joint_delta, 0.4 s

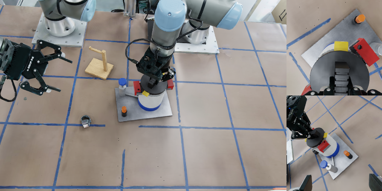R joints 74 -85 98 -80 -46 -81, 508 -192 292, -8 75 -66, 80 -35 -49, 88. L joints -107 -94 -109 -66 90 13, 431 99 181, 0 0 -100, -50 -86 0, 21. Camera 861 -7 811, -49 8 -87, 1 100 9

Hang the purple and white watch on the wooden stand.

R529668373771559014500 L499536608357495533479
